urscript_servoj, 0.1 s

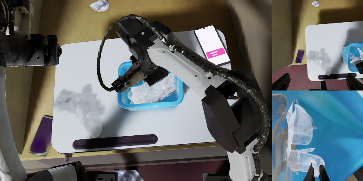R joints 40 114 94 -63 1 -84, 317 30 100, 11 7 -99, 82 55 13, 9. L joints 13 78 99 -83 6 10, 284 277 313, 48 0 -88, 1 -100 1, 93. Camera -37 -19 862, 37 10 -92, 3 -99 -10
servoj([0.6931, 1.9911, 1.6453, -1.0956, 0.0131, -1.4727]) # right
rq_move(229) # right
servoj([0.2282, 1.3645, 1.7252, -1.4461, 0.1103, 0.1829]) # left
rq_move(0) # left

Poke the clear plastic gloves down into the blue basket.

servoj([0.6932, 1.9923, 1.6471, -1.0971, 0.0177, -1.4731]) # right
rq_move(255) # right
